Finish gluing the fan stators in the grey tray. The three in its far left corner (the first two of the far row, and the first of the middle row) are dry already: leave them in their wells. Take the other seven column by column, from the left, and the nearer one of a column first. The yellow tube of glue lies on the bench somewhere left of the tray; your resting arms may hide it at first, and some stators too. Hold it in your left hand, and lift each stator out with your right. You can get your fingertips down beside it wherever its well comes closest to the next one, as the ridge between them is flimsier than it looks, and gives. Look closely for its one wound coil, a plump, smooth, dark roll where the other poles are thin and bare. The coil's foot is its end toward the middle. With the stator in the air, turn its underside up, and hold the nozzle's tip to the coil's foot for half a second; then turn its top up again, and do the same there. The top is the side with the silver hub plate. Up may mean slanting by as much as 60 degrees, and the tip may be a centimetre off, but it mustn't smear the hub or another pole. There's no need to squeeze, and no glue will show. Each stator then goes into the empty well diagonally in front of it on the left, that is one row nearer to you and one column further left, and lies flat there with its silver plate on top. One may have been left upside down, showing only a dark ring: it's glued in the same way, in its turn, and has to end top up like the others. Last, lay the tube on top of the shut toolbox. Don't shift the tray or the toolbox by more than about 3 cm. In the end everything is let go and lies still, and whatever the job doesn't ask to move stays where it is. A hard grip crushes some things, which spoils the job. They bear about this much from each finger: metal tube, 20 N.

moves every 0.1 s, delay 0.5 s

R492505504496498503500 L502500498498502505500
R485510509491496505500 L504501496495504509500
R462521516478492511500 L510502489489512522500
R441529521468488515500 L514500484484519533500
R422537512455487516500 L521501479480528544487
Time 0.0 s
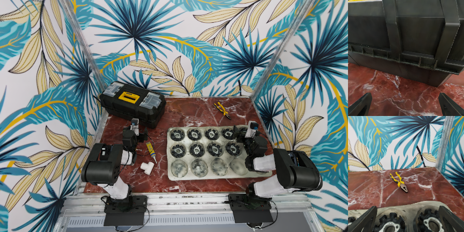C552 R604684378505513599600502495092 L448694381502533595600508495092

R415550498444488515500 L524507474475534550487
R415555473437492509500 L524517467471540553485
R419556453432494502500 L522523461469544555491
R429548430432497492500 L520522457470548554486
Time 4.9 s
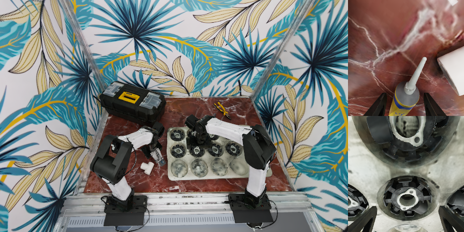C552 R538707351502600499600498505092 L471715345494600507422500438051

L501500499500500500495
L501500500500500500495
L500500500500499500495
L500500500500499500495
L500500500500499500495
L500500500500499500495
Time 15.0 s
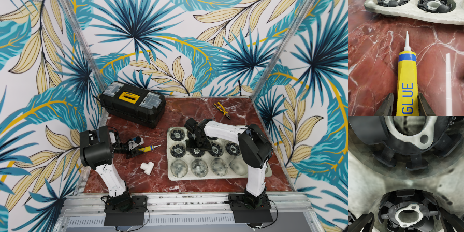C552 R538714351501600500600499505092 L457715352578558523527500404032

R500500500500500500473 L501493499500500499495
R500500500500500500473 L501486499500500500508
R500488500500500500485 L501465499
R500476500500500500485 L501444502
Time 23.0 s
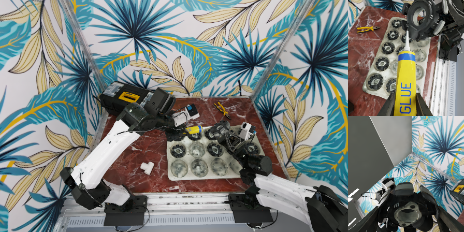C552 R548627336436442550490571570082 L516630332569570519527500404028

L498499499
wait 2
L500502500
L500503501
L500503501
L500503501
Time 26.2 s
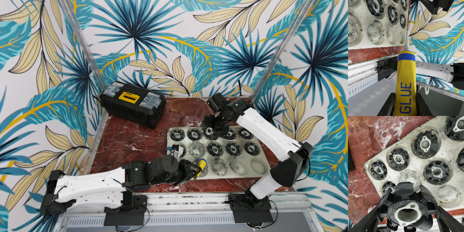C552 R550667355488597520590519460082 L529655301587544524542410512028

R512504489494500493490 L507478513503495494500
R509503491495500495490 L504482511503495495500
R506503494496500497490 L503485511503495497500
R503502496 L503486511503495497500
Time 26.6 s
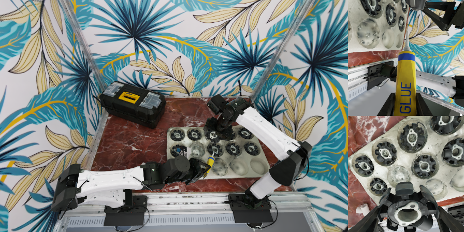C552 R553668351494599514591511460082 L540660305588540527536409519028

R501502498 L503486511503495497500
L502488509502496498500
L501494507502497499500
L501498504
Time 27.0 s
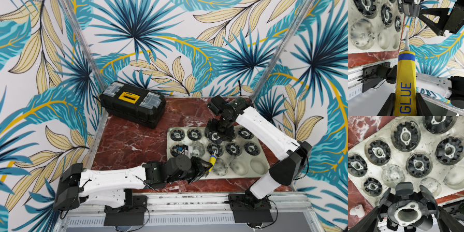C552 R556668348499600510591505460082 L541658306589537527533408519028

hold
hold
hold
hold
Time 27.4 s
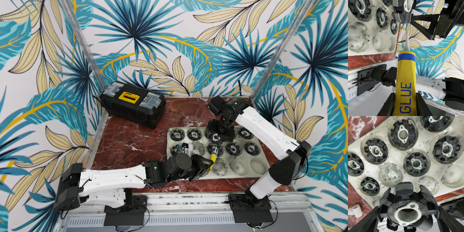C552 R557668348500600509591503460082 L542655308589535531530406519028

hold
L503499502
L506499506500499500500
L513498513500498501500
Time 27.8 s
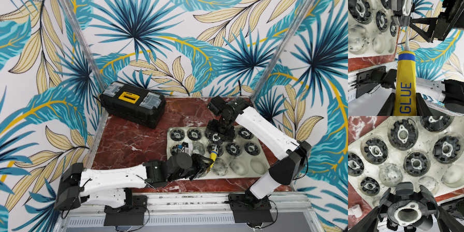C552 R557668348500600509591503460082 L542655309588535532530406518028

L518497518499497501500
L517497517499497501500
L513498513
L506500505
L503501501
L501501498
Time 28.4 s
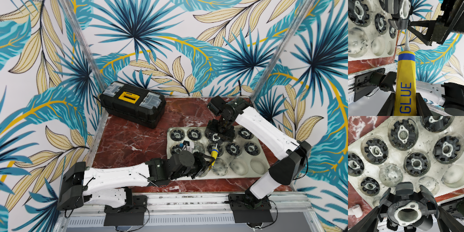C552 R556668348500600509591504460082 L544654312587535534530407519028

L501502497
L501502497
L501502497
L501502497
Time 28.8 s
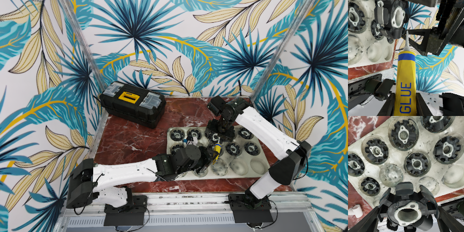C552 R556668348500600509591504460082 L548653317586536537530407520028

L501502498
L501502498
L500502499
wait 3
L501504500500499501500
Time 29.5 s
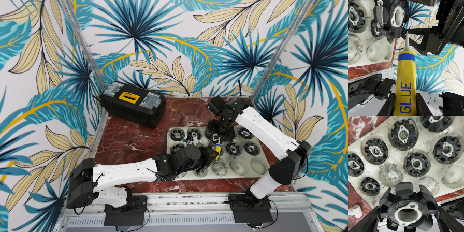C552 R556668348500600509591504460082 L548653317586536536530407520028

L502507500500499502500
L504510500
L504511500499500503500
L503507501
L501503500
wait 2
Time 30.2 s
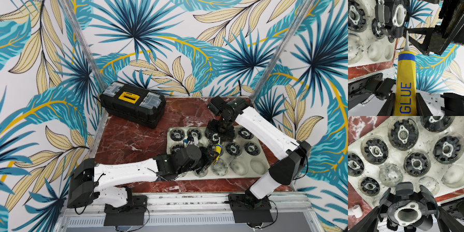C552 R556668348500600509591504460082 L549655317586537536532407520028

hold
hold
hold
L498495499500500499500
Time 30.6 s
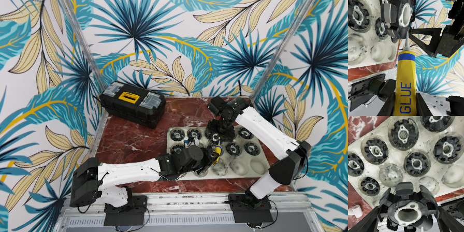C552 R556668348500600509591504460082 L549657317585539536533408521028

L496490499501500498500
L487490490501502496500
L478489481501503495500
L463491471501505495500
L455497462501507497500
L447489472504504505500
L442479486508501512500
L442468508522502523500
L444462522534505532500
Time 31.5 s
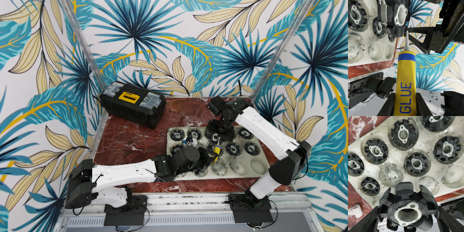C552 R556668348500600509591504460082 L546653314587535535530407519028

L451471531545512539500
L458485532549519545500
L465498528549526549500
L469499524548531549500
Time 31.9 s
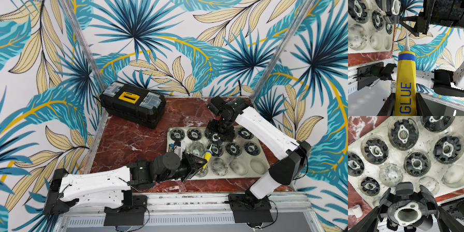C552 R556668348500600509591504460082 L529641305589532532530405510028

L469494520547536547500
L468490517545539544500
L471487511541538538500
L475490507536537534500
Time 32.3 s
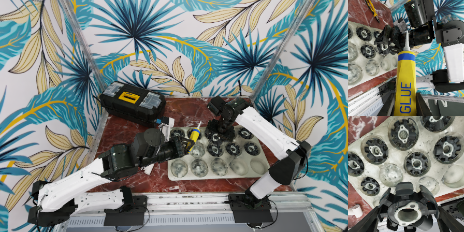C552 R556668348500600509591504460082 L515623319580540545557424467028

R493504496500498499490 L484501498524530526500
R486508493499496499490 L490506495515523519500
R466520482498490499490 L496511490506516512500
R449530475498485499490 L498510491502510508500
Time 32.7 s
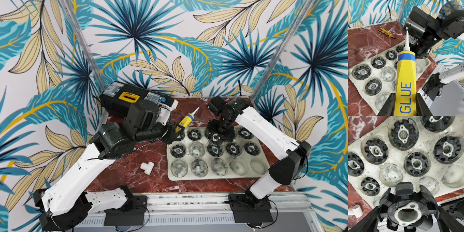C552 R556668348500600509591504460082 L506614331571552547565476428028

R434540467497482499490 L499508493500506504500
R426544466497481499490 L500506495499504502500
R423544467498481501490 L500505496498503501500
R422544467498482501490 L500505496498502501500
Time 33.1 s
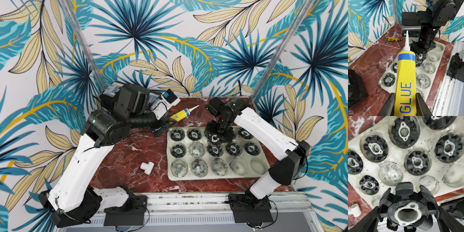C552 R553670346500600507593502464082 L502612333570557543549506413028

R433540472498485502490 L500505497
R443536478499488503490 L500504498
R462529490500493504490 L500503499
R476525497501497504490 L500503500
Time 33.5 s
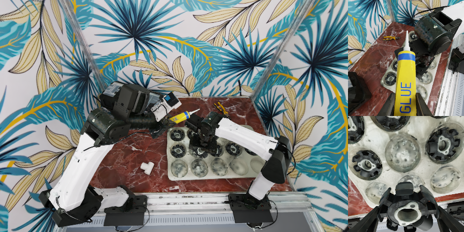C552 R531685333504600502599497488082 L502612332570558541545509411028

R486516501501499504490 L500503500
R493511501 L500502501
R496506499
R497504499
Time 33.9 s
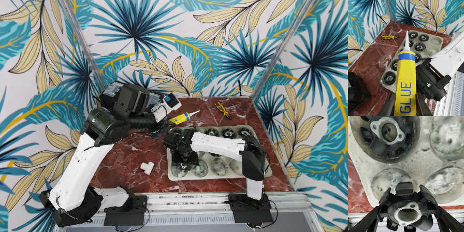C552 R515700323506600499600494504082 L502613331570559540544508411028

R499503498
R500503498
R500503498
R500502498
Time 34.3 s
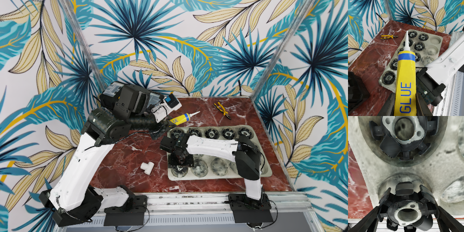C552 R512704324502600500600498505082 L502614331570559539544507410028

R500502498
R500501498
hold
hold
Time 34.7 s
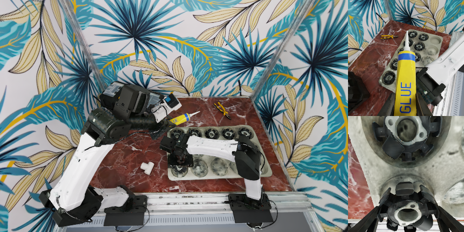C552 R511704324501600500600499505082 L502614331570559539544507411028

R499504498
R497508498
R498518498
R498526499
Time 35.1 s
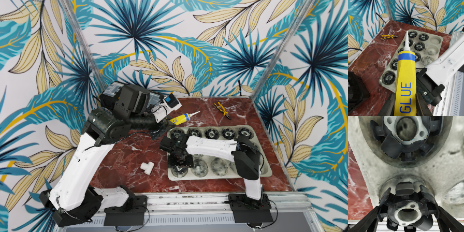C552 R511705323502600500600498505082 L502614331570559539544507411028

R499525500
R497520502
R495509503
R495503503
R497503502501501501514
R499502501500501500511
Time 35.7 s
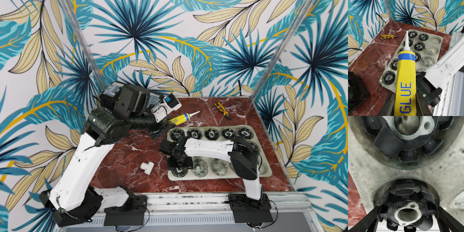C552 R512712322504600499600496506082 L502614331570559539544507411028

R499502501500501500509
R499502501
R499492501
R499482501
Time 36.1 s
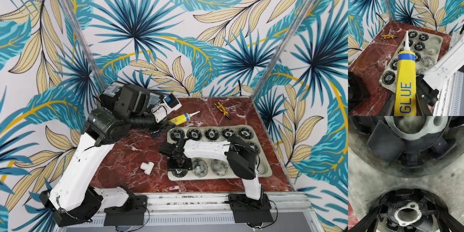C552 R511713323502600499600498506082 L502614331570559539544507411028

R499464501
R501447501
R515452507
R531462511
R560476522
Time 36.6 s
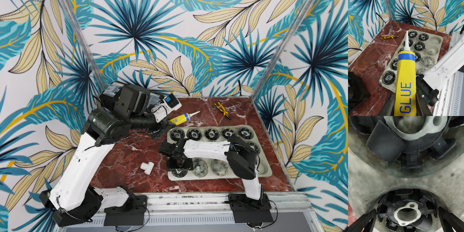C552 R511713323503600499600497505091 L502614331570559539544507411028

R580487534
R591492541
R589491544501495501500
R584491543502493503500
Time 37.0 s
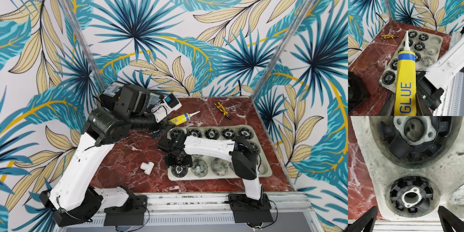C552 R510702324501600500600499505091 L502614331570559539544507411028

R582493542503491503500
R566500535502490502500
R552506528502489502500
R527514517502489502500
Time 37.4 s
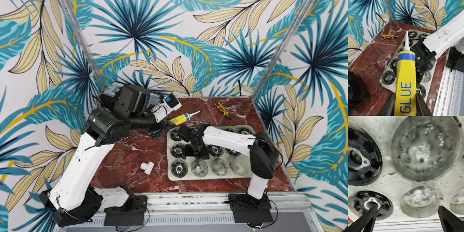C552 R538700337504600497600496497091 L502614331570559539544507411028

R512520509502490502500
R502517504502493501500
R500512504501495501500
R500505504501497501500
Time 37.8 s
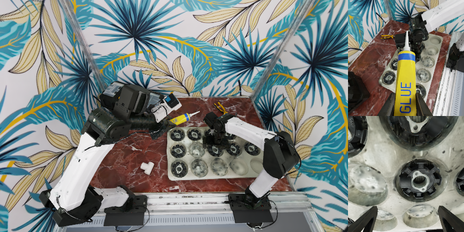C552 R563701350503600498600497496091 L502614331570559539544507411028

R500502503
hold
R502501500
R502500499
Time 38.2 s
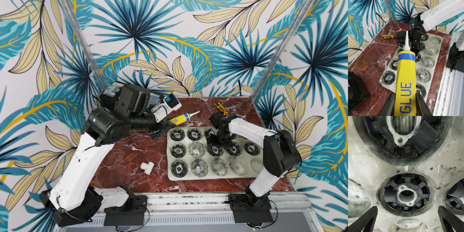C552 R566706352502600498600498502091 L502614331570559539544507411028

R502500499
R502500499
R502500499
hold
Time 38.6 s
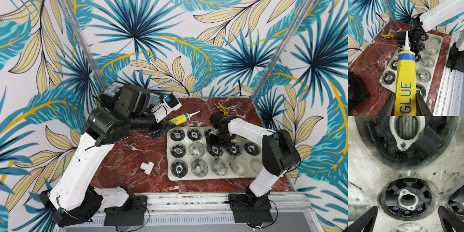C552 R565707353502600500600498503091 L502614331570559539544507411028

hold
hold
hold
hold
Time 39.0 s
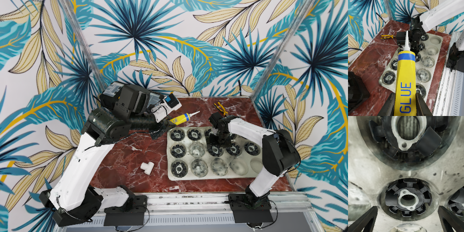C552 R565707353502600500600498505091 L502614331570559539544507411028

R500507499
R500514499
R500520500
R499522503
R498516505
R497508506
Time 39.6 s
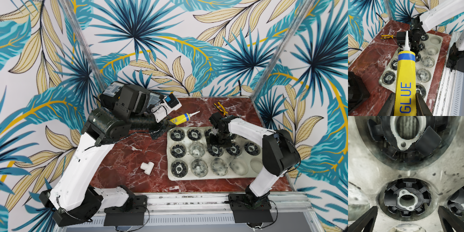C552 R566707353502600499600498505091 L502614331570559539544507411028

R497502506
R497501505
R498501504
R498501503
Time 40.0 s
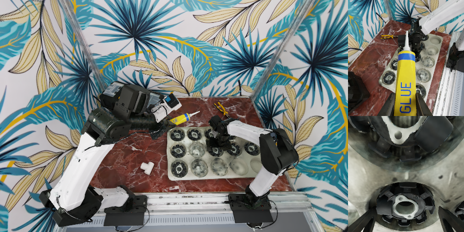C552 R567713351503600497600497505091 L502614331570559539544507411028

R499501502
hold
hold
hold
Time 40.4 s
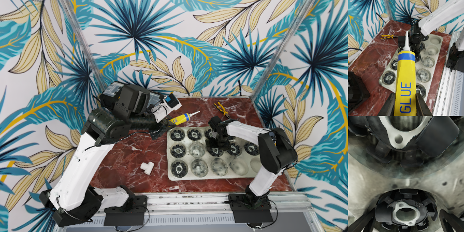C552 R566713352502600499600498505091 L502614331570559539544507411028

hold
R500500500500500500475
R500500500500500500475
R500488500500500500485
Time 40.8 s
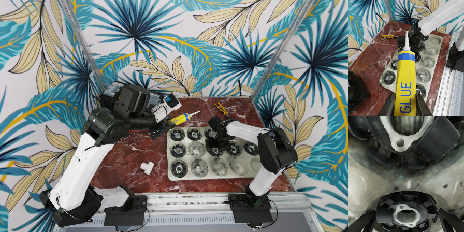C552 R566714352502600499600498505091 L502614331570559539544507411028

R500477500500500500484
R499455501502500500484
R497435504504501502490
R490435510514505509490
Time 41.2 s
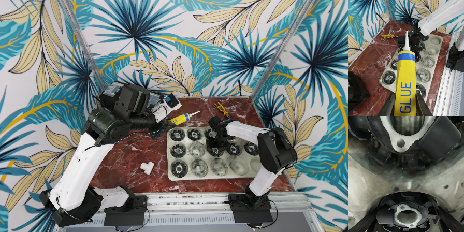C552 R566714352501600499600499505082 L502614331570559539544507411028

R484444512523508515490
R475452514533512526490
R464453521542515535490
R456440526548515546490
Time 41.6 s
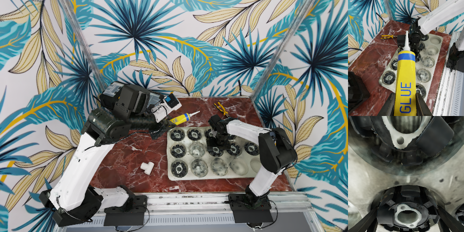C552 R566710352502600498600498505082 L502614331570559539544507411028

R450421534553514553490
R451401530554510560490
R454385523555506564490
R463373506555501567490 L503502500499501501500
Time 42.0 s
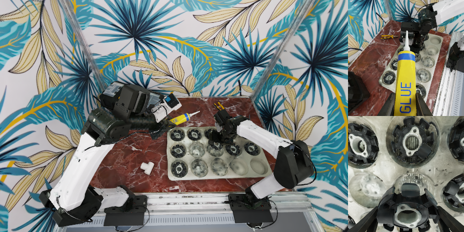C552 R563695354489598518599511500082 L502614331570559539544507411028

R470362491555496569490 L505503501
R483354470556490570490 L513507503496502503500
R493347452558485572490 L519511504494502504500
R504353439557482569490 L525515505492503506500
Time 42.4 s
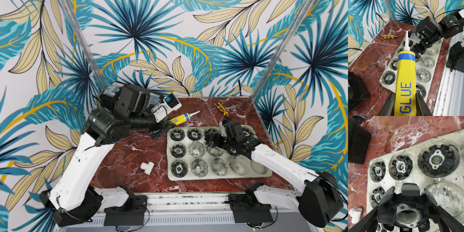C552 R554685355458571557586551500082 L502614331570559539544507411028

R513359429556481565490 L527519503490503507500
R517377432549483555490 L524518499491504507500
R520395437542485546490 L522516494492505506500
R520414447534488535490 L518511486494506504500
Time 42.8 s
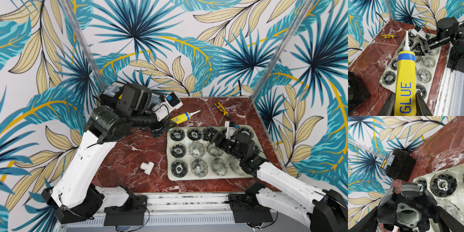C552 R546666355436522573553582522082 L503614333570560539544507410028

R518431459526492526490 L515507480495507503500
R515447471520496518490 L510505480496506502500
R512461478515497513490 L506504484497504502500
R510469482512498510490 L503505490497502502500
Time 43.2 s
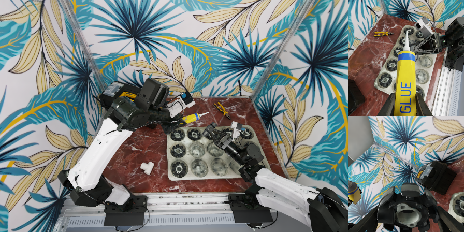C552 R544647347430476567517586549082 L513618336568567532540503408028

R508473484510498509490 L501505493497501502500
R508477486508499508490 L500505494498501502500
R507481489507499506490 L500505494498501502500
R506486493505500504490 L500505494498501502500
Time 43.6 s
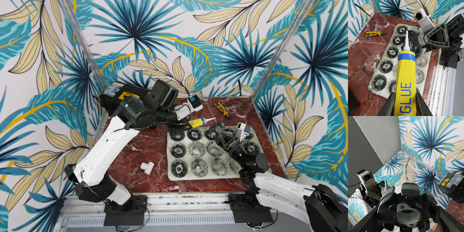C552 R546634340433452556498577563082 L518619332568568526534502406028

R503493497503500502490 L500505495498501502500
R501498501 L500504497
R500500502 L500503499
R499502503
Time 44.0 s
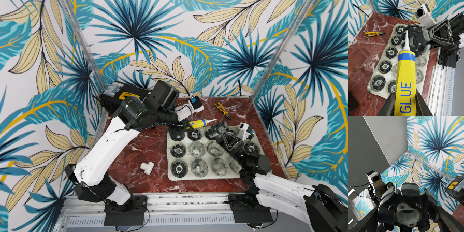C552 R548630337434445552493573568082 L518619331568569525533501406028

R498502503
R498502503
R499501502
hold
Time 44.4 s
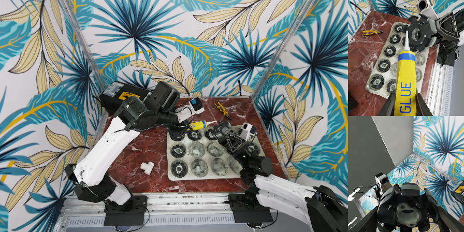C552 R549626335436441549490570571082 L518620330568570523532501405028

hold
hold
L503499495500502500500
L505499490500503499500
